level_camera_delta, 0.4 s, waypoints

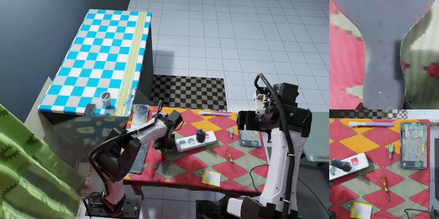R 325 630 360, 3 89 46, 100 0 -7, 92. L 7 906 376, 2 100 3, 100 -2 0, 35. Camera 937, 1 83 55, 100 -1 0

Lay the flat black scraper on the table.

R500500500 L495513493496500503490
